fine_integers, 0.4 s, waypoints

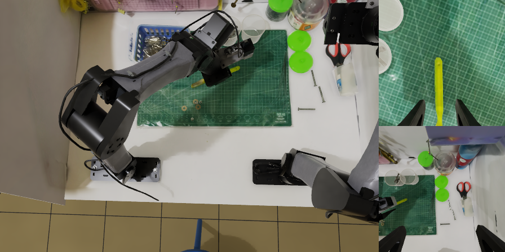R 279 -279 304, 49 0 -87, -2 -100 -2, 92. L 281 -42 44, 13 -36 -93, -93 -37 1, 41. Camera -13 -8 844, 16 7 -98, 2 -100 -6
27913,-27913,30424,-30296,415,-7845,9200,28095,-4161,4423,23813,-16176,4590,4063

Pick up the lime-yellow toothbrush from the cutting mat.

27911,-27911,30426,-30295,414,-7845,9200,29076,-5766,1784,23896,-15879,4790,4046
